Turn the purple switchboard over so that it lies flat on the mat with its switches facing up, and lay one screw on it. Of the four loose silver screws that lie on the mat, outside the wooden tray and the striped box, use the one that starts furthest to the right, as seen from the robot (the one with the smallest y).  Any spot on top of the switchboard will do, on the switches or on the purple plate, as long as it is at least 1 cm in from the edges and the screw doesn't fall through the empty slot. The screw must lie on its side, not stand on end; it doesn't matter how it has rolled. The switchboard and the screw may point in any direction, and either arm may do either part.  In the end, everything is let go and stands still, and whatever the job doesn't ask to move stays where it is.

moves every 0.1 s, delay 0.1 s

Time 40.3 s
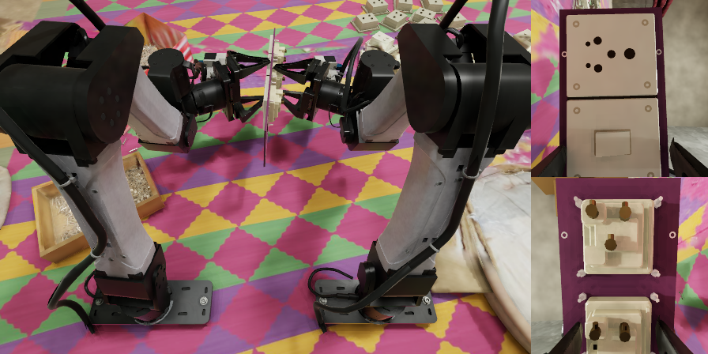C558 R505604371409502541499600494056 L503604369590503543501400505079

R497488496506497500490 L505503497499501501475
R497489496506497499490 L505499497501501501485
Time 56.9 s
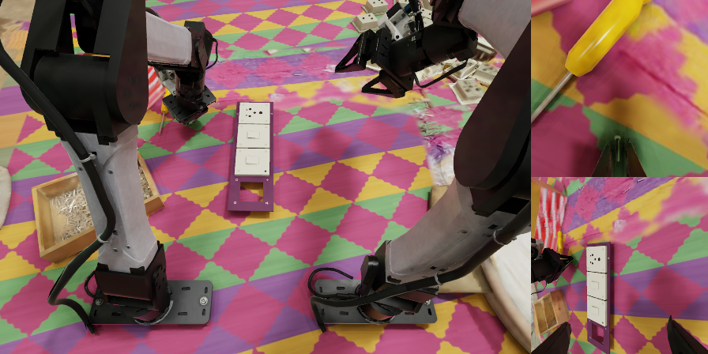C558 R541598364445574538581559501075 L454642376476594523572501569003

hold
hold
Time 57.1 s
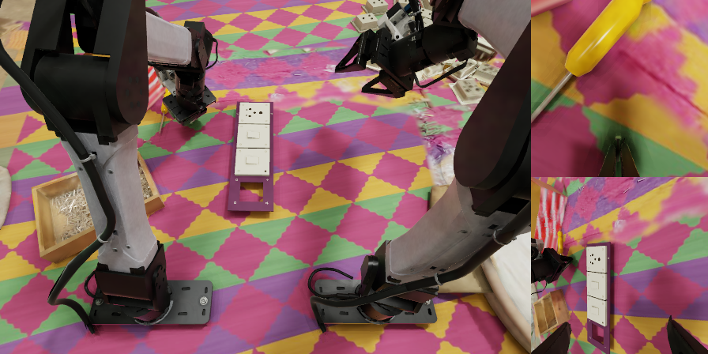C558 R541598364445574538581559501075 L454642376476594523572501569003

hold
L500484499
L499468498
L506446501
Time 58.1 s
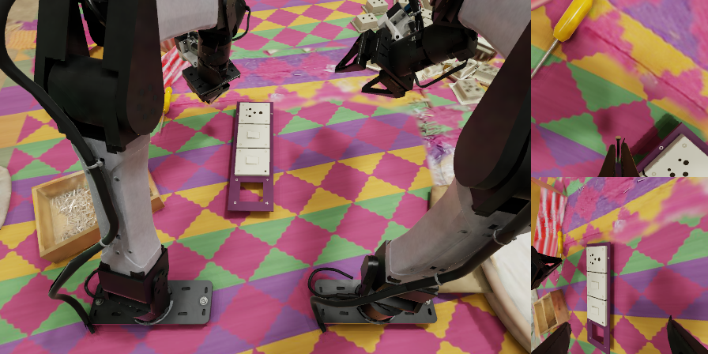C558 R541598364445574538581559501075 L479624376478595521576503565003

L566496507505494500498
L548502507505494500498
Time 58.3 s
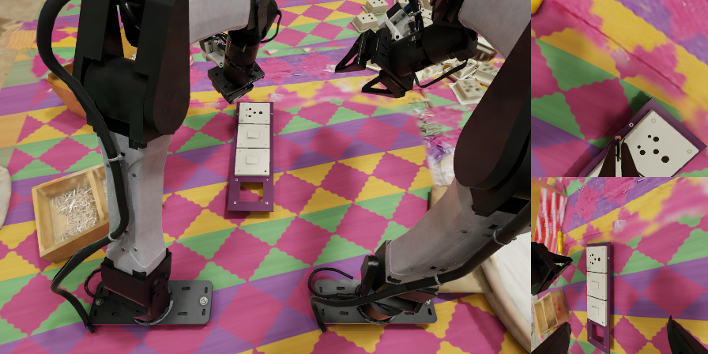C558 R541598364445574538581559501075 L489625376478595520576504565003

L533509507506494500498
L515515505505495501498
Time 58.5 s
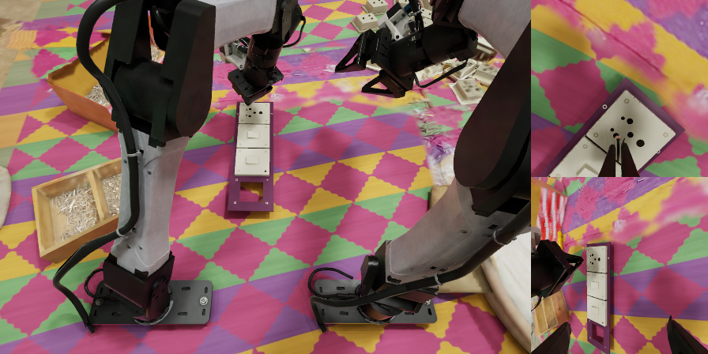C558 R541598364445574538581559501075 L493628376478595520575504566003

L507518506505496501498
L504512501503497502498
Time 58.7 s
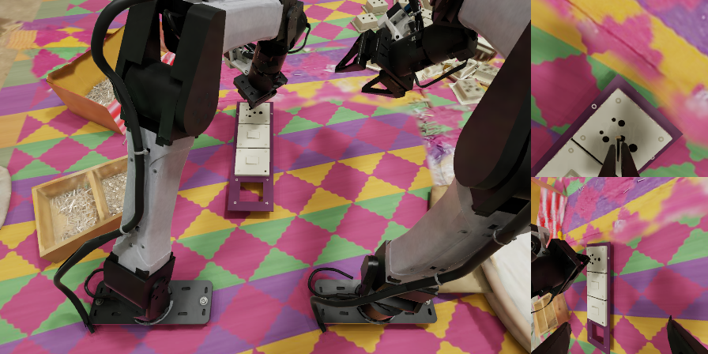C558 R541598364445574538581559501075 L494631378478595523573501568003

L502507497501498502498
L503501498
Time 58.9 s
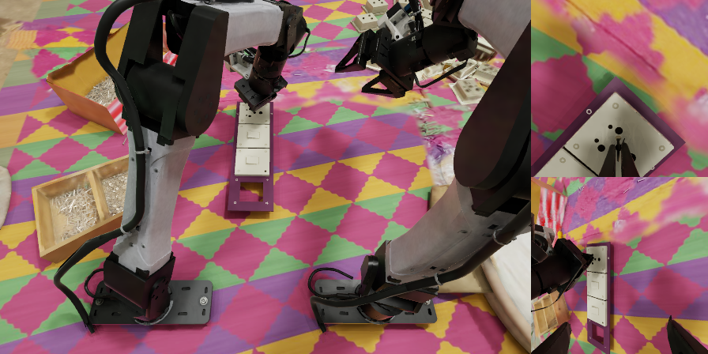C558 R541598364445574538581559501075 L494633377477595522573502569003

L504498500
L504497500
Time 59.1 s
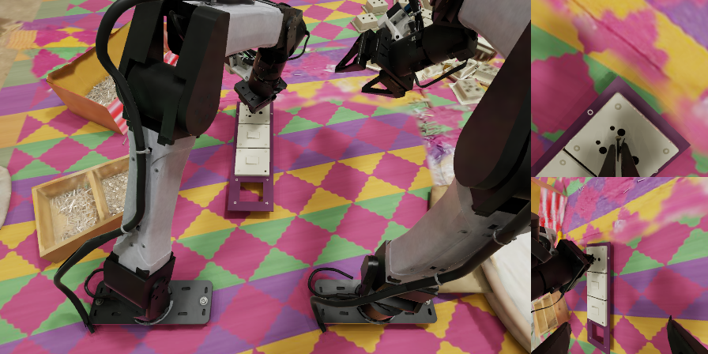C558 R541598364445574538581559501075 L494633377477595522573502569003

L504497500
L504497500
L504497500
L504497500
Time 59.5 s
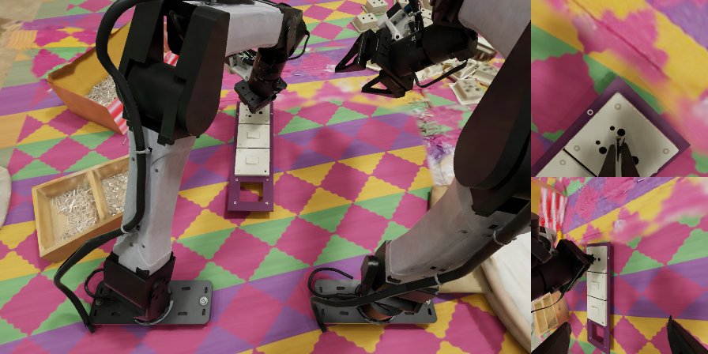C558 R541598364445574538581559501075 L494633377477595522572502569003

L504497500
L503497500
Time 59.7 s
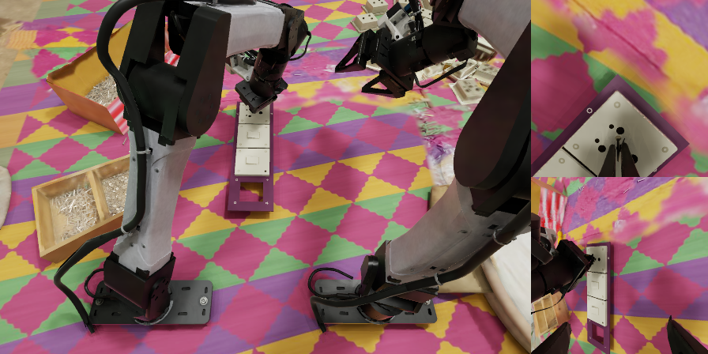C558 R541598364445574538581559501075 L494633377477595522572502569003

L501498501
L501498501
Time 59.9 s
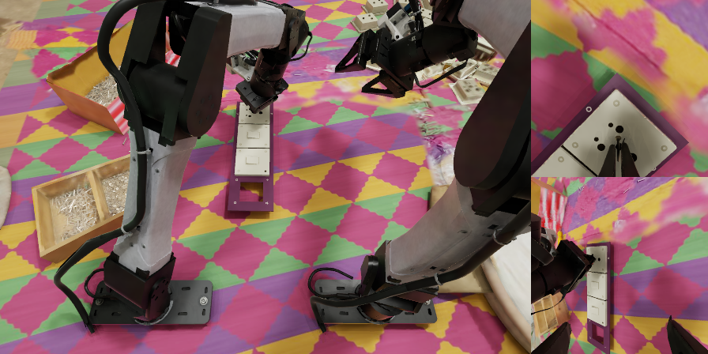C558 R541598364445574538581559501075 L494633377476595522572502569003

L502498501
L502498501
L502498501
L502498501
L502498501
L502498501
L501498501
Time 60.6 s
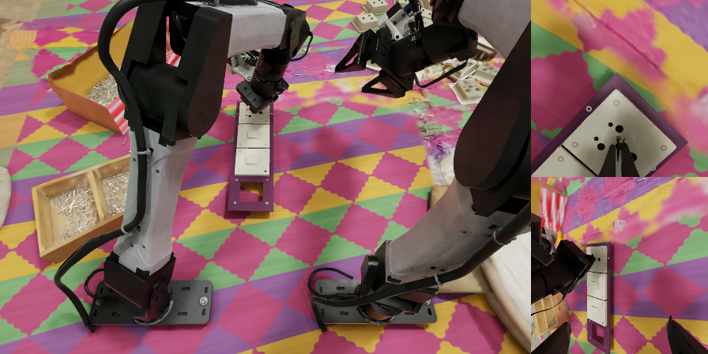C558 R541598364445574538581559501075 L494633377476594523572502569003

L501498501
L500498501
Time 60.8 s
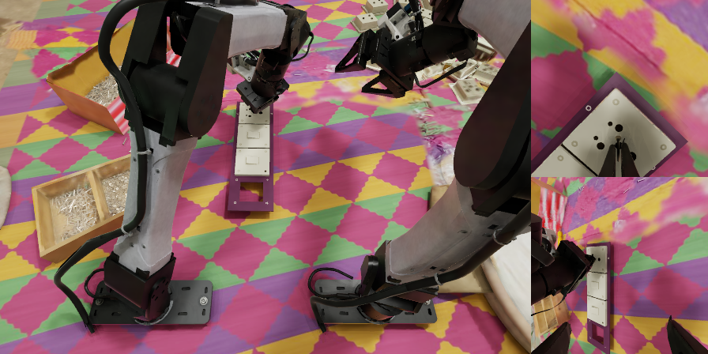C558 R541598364445574538581559501075 L495633377476594523572501569003

L500498501
L500500501
L500501501
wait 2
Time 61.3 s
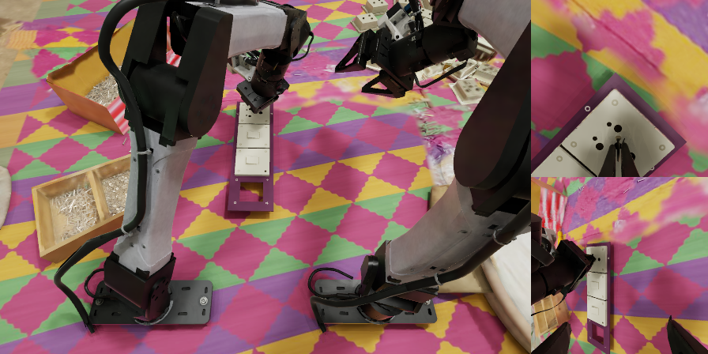C558 R541598364445574538581559501075 L495633377476594523572501569003

L500501500500500500515
L500501500500500500515
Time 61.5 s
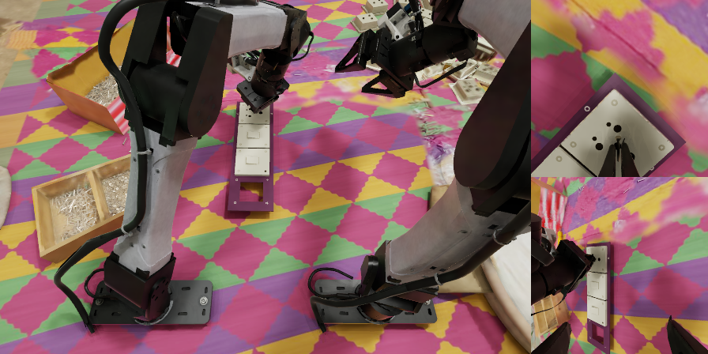C558 R541598364445574538581559501075 L495633377476594523572501569007

L500501499499500500510
L500501499
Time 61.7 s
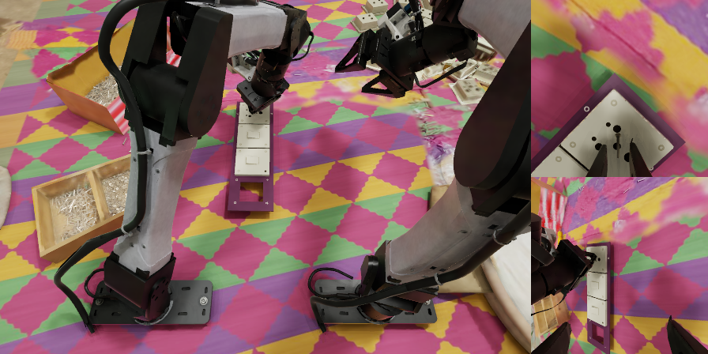C558 R541598364445574538581559501075 L495633378476594523572501569017

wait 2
L500488500
L500474500
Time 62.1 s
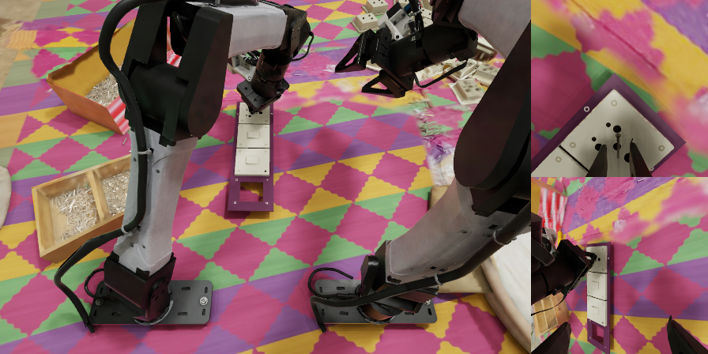C558 R541598364445574538581559501075 L494632377475594521572503569017

L502453503
L503440506504500498500
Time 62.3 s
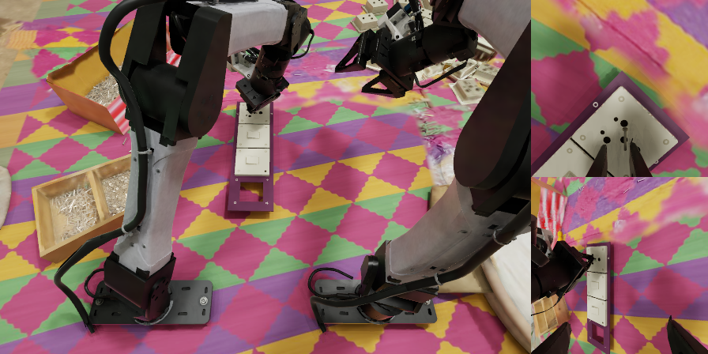C558 R541598364445574538581559501075 L494625376474595520572505569017

L494436497505500497514
L484437488505500497514
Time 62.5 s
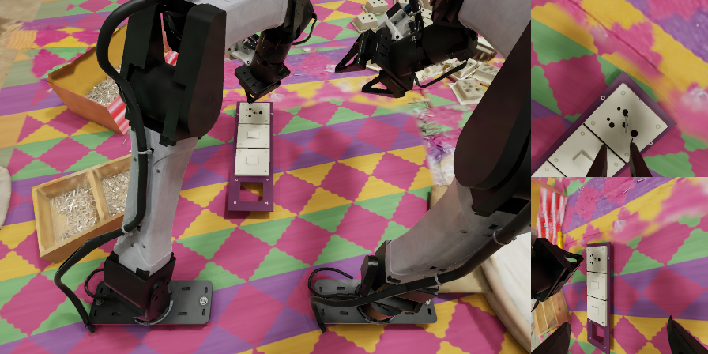C558 R541598364445574538581559501075 L494620376474595520572505569024

L477443481505500497516
L477448481506501497510
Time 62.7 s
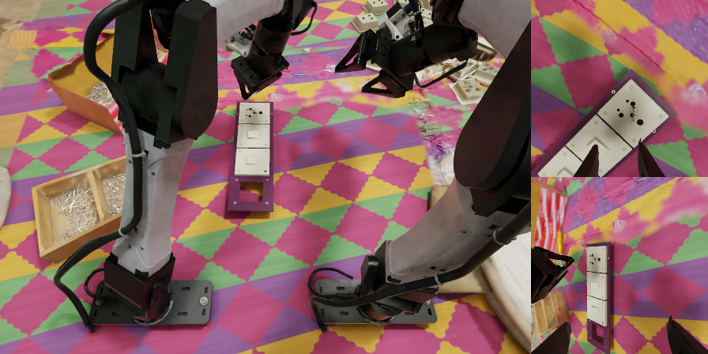C558 R541598364445574538581559501075 L492612373475594521572504569035

L480467486503501498505
L484483492
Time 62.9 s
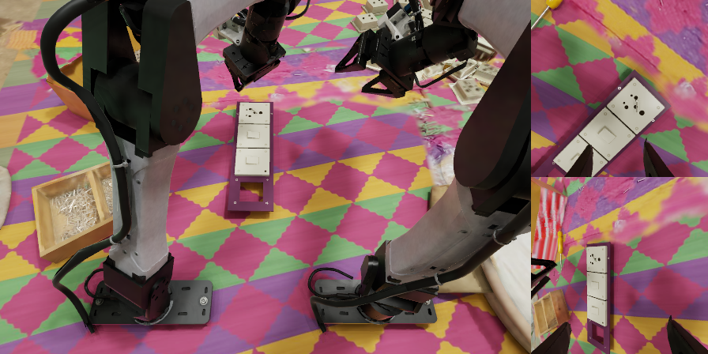C558 R541598364445574538581559501075 L490605370476594524572500569040

L489493496
L491493496
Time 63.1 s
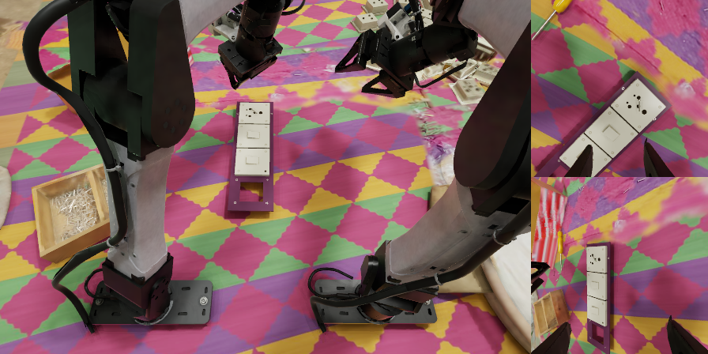C558 R541598364445574538581559501075 L489606370476594524572501569040

L491492497
L491492497
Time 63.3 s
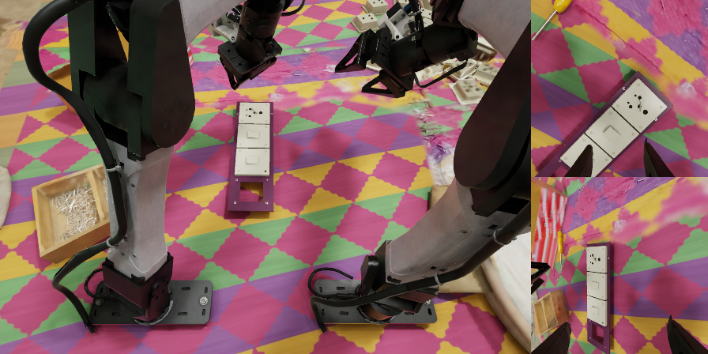C558 R541598364445574538581559501075 L489606370476594524572501569040

L492492497
L491492497
L491492497
L491492497
L492492497
L492492497
L493492497
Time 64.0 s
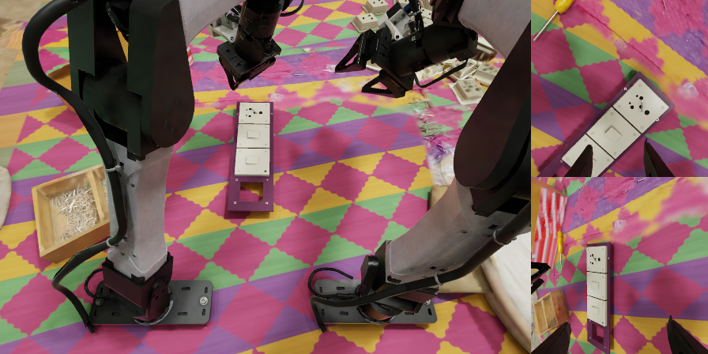C558 R541598364445574538581559501075 L488606370476594523572502569040

L495492497
L495492497
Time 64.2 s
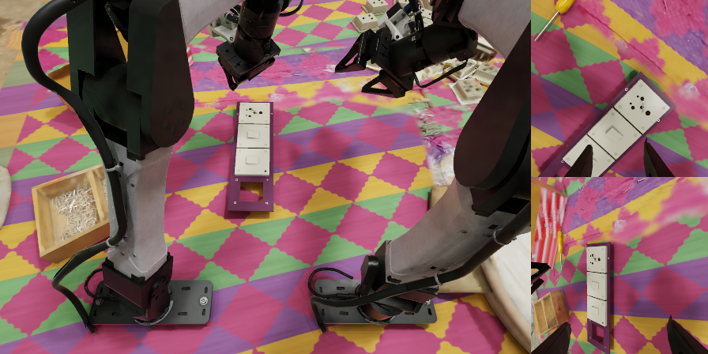C558 R541598364445574538581559501075 L488606370476594523572502569040

L495491498
L495491498
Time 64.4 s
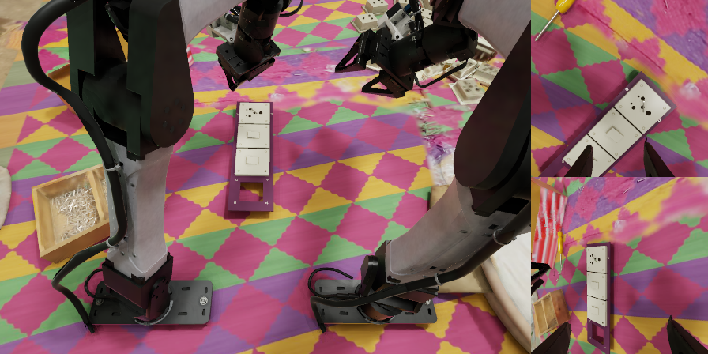C558 R541598364445574538581559501075 L488606369476594523572502569040

L495490498
L495490498
L495491498
L495491498
L495491498
L495490498
L495490498
L497492499
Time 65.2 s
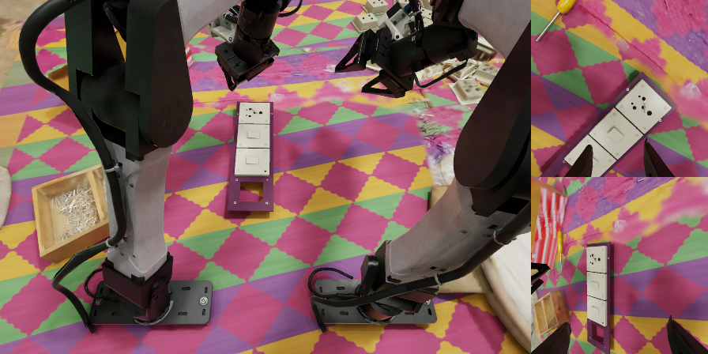C558 R541598364445574538581559501075 L487605369476594523572501569040

L498494498
L498495498
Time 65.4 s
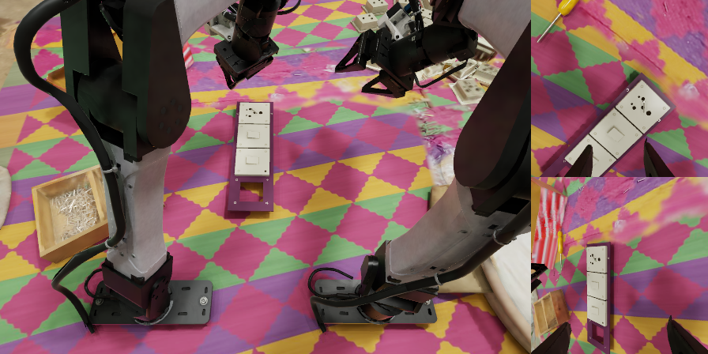C558 R541598364445574538581559501075 L487605369476594523573502569040

L498495499
L498495499
L498495499
L498495499
L498495499
L498495499
L499496499
